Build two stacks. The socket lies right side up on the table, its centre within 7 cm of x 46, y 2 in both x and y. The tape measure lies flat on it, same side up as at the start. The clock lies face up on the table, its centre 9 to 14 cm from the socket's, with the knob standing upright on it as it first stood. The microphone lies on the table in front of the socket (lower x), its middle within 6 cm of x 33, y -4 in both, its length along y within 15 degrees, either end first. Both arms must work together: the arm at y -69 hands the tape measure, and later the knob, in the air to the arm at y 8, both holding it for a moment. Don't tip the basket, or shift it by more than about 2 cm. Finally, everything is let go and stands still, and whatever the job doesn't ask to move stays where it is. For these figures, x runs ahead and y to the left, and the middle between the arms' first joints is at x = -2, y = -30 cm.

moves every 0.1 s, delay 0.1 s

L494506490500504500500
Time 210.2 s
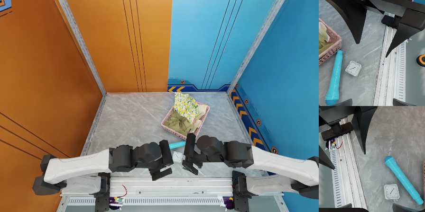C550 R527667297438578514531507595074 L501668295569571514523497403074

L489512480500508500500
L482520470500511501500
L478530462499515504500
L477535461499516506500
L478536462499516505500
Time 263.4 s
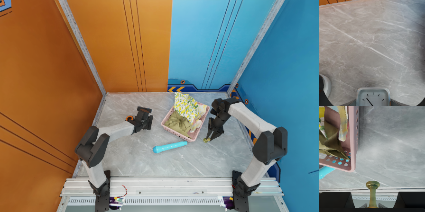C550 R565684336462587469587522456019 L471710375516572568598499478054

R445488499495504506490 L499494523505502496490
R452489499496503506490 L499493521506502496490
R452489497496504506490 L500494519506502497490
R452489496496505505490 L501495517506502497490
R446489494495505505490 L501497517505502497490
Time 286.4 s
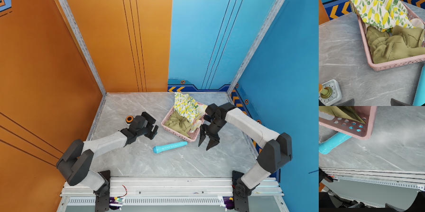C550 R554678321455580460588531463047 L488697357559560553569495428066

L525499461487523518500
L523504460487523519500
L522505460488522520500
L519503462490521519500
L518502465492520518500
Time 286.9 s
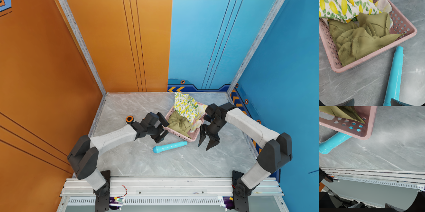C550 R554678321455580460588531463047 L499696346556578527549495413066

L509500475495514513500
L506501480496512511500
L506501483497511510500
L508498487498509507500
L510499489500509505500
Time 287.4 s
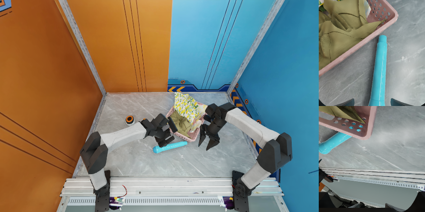C550 R554678321455580460588531463047 L503699340548587514537495407066

L508500491500507504500
L510500494500507503500
L510498495501506502500
L509497496501505501500
L509497497502504500500
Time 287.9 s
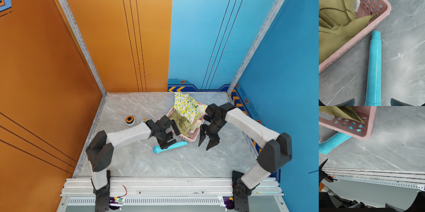C550 R554678321455580460588531463047 L504702338544589510533494406066

L510498499502504500500
L510499499502504500500
L510497500502503499500
L510493501503503498500
L510491501503503498500
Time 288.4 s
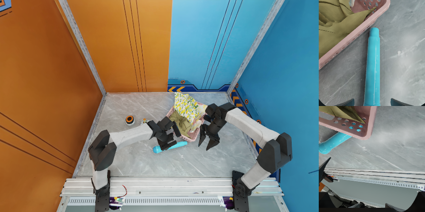C550 R554678321455580460588531463047 L504704337542590508532494405066

L510490501503503497500
L510490501503503497500
L510490501503503497500
L510490501503502497500
L508492501502502498500
L504496501
L501498501
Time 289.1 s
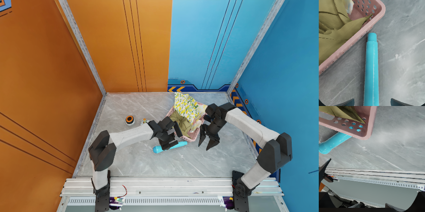C550 R554678321455580460588531463047 L507702337545589509529496404066

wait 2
L502510501
L505520502
L507527503500501500500
L507530502
L504527500
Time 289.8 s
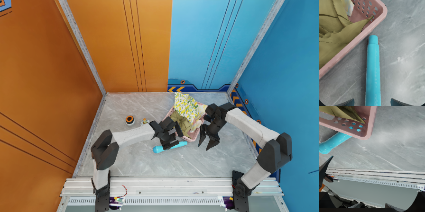C550 R554678321455580460588531463047 L509706339545589510528496404066

L503525498
L502523497
L501522497
L499521496
L498520496
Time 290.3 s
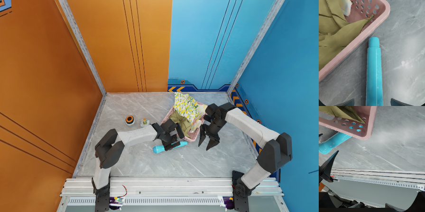C550 R554678321455580460588531463047 L512711340546588510528497404066

L497520496
L497521495
L496520495
L496517494
L495514495
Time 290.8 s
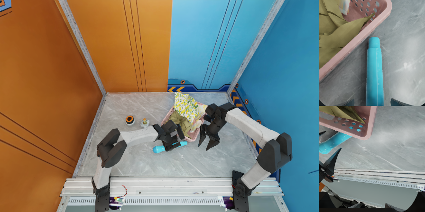C550 R554678321455580460588531463047 L512714340546588510527497404066

L495513495
L494513495
L494513495498499502500
L494511495498499502500
L497507497
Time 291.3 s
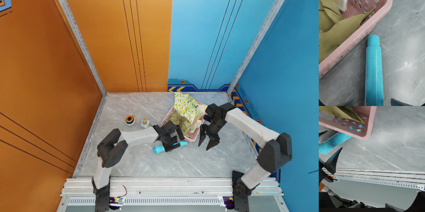C550 R554678321455580460588531463047 L511717339545589509527496404066

L499502499
hold
hold
hold
hold
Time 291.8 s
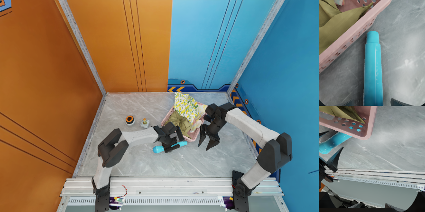C550 R554678321455580460588531463047 L511717339545589509528496404066

L500499500500500500460
L500499500500500500460
L500499500500500500460
L500499500500500500469
L500499500500500500470
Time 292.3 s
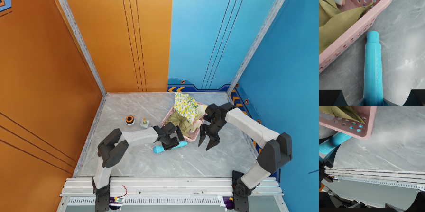C550 R554678321455580460588531463047 L511717339545589509528496404032

L500499500500500500470
L500499500500500500470
L495489495
L491479489500501500490
L475468488500503501490
L460456489500504500490
L453457499501505499490
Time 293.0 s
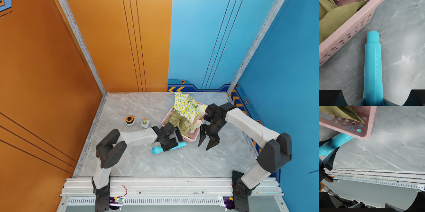C550 R554678321455580460588531463047 L506714335543590507527495404032

L452465510502506498490
L451478517502506499490
L463489510500506501490
L464491507500507501490
L464487508501508499490
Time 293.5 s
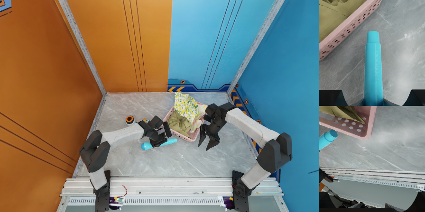C550 R554678321455580460588531463047 L491708341543590506525495403032

L459485511501509498490
L466484510502507498490
L467485511502507498490
L465487509502508498490
L459488509501509498490
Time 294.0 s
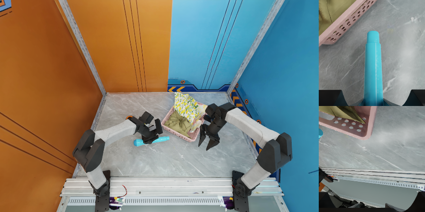C550 R554678321455580460588531463047 L478707346544590503520494402032

L466488508501507498490
L467489508502508498490
L466490507502509498490
L461490509502509498490
L468490506502507499490
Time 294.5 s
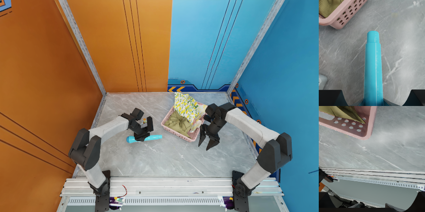C550 R554678321455580460588531463047 L464708351545589501515493401032

L468491507502508499490
L467492508502509498490
L471492507501508498490
L469496511501506498490
L474499511501507499490
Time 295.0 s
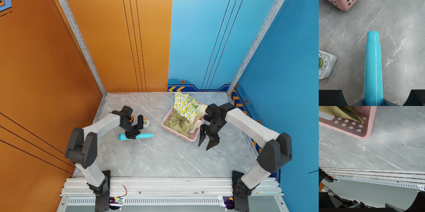C550 R554678321455580460588531463047 L450708355545589500512493401032

L483499510501507498490
L487503509502506498490
L492504508502505498490
L495504507502504498490
L496507506502503498490
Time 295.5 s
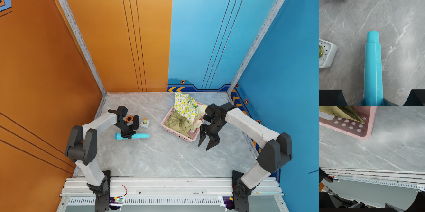C550 R554678321455580460588531463047 L445711356546589496507493401032

L498507505502503498490
L498508505502502498490
L499508504
L498508504
L498508505
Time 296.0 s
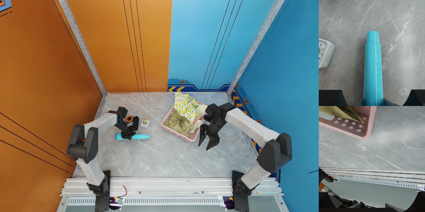C550 R554678321455580460588531463047 L445714356546589496505492400032

L498507505
L498506505
L498505505
L499503505
L499502505
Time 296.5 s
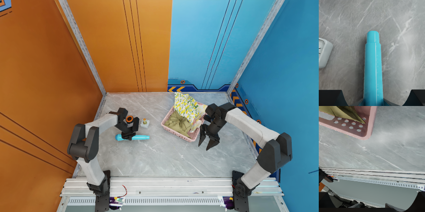C550 R554678321455580460588531463047 L445716356546589496505493400032

L498501504
L498501504
L498501503
L498501503
L498501503
L499501502
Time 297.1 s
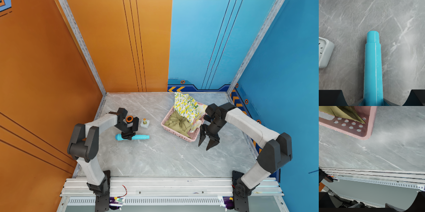C550 R554678321455580460588531463047 L445716357547588497505494400032

hold
hold
hold
hold
L500500500500500500537
L500500500500500501537
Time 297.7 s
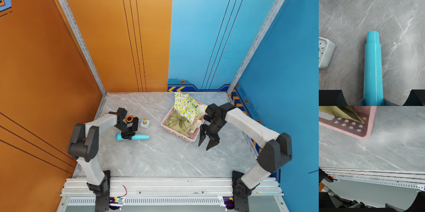C550 R554678321455580460588531463047 L445716358547588497504494400032

L500500500500500501535
L500500500500500501514
hold
hold
hold
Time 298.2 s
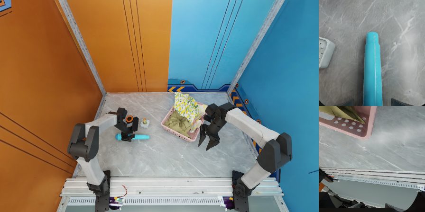C550 R554678321455580460588531463047 L445716358547588497504494400067

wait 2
L499494500
L499489500
L498481500
L498472500
L497461501
L495454501
L491449488
L488446476
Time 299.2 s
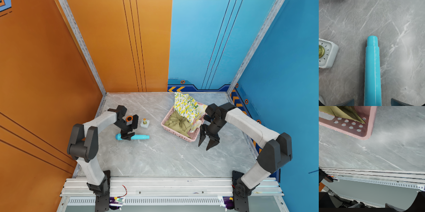C550 R554678321455580460588531463047 L445709358547588496504493400067

L486453468
L488464468
L490477471
L490487471
L491489474
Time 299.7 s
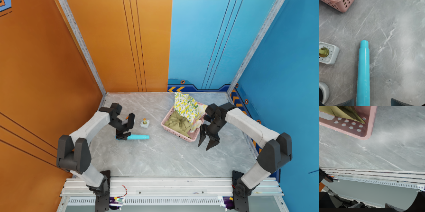C550 R554678321455580460588531463047 L442697350548588498504495400067

L491489478
L493488481
L493489482
L493489483
L493489483
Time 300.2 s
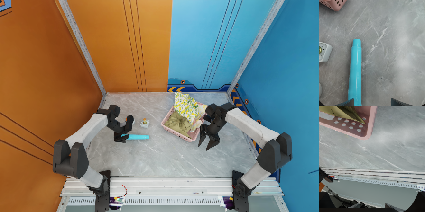C550 R554678321455580460588531463047 L441695345547588497504494400067

L493490484
L494491486
L495493488
L495494490
L496494491
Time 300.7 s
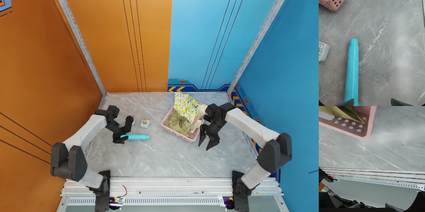C550 R554678321455580460588531463047 L440694344547588497504494400067

L496493491
L496493492
L496494493
L497497495
L498500497
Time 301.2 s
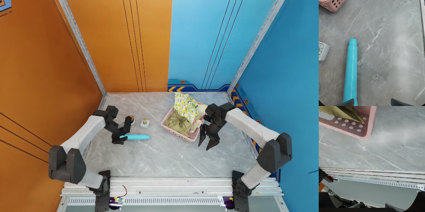C550 R554678321455580460588531463047 L440692342547588498504495400067

L499501499
hold
hold
hold
hold
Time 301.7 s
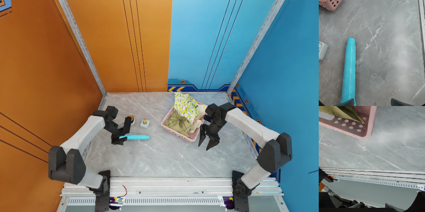C550 R554678321455580460588531463047 L439692341547588497504494400067

hold
hold
hold
hold
hold
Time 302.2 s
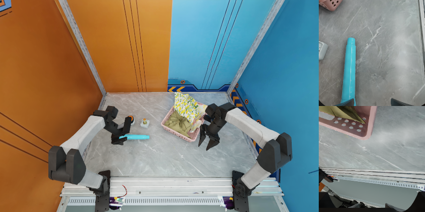C550 R554678321455580460588531463047 L439692341547588497504494400067

hold
hold
hold
hold
hold
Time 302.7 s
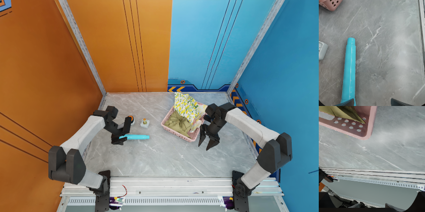C550 R554678321455580460588531463047 L439692341547588497504494400067

done
